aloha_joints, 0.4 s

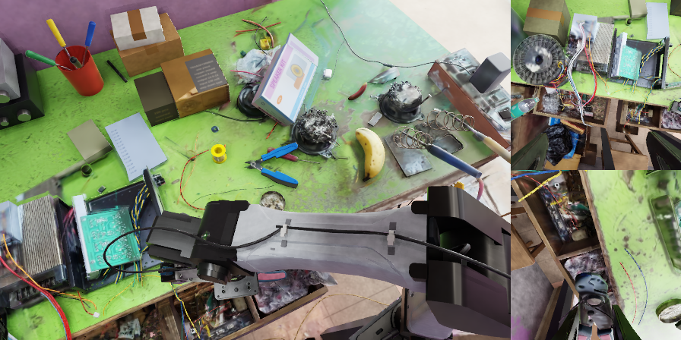R joints 43 103 74 -62 4 -20, 240 -23 63, 4 -7 -100, 89 -44 6, 32. L joints 12 76 99 -83 6 12, 277 271 314, 51 0 -86, -2 -100 -1, 92. Camera 120 22 701, 37 -25 -89, -56 -83 0
[0.209, 1.326, 1.735, -1.449, 0.109, 0.207, 1.00, 0.750, 1.791, 1.285, -1.081, 0.073, -0.356, 0.35]

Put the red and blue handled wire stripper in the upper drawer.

[0.209, 1.326, 1.735, -1.449, 0.109, 0.207, 1.00, 0.983, 2.021, 1.545, -1.082, 0.085, -0.214, 0.00]
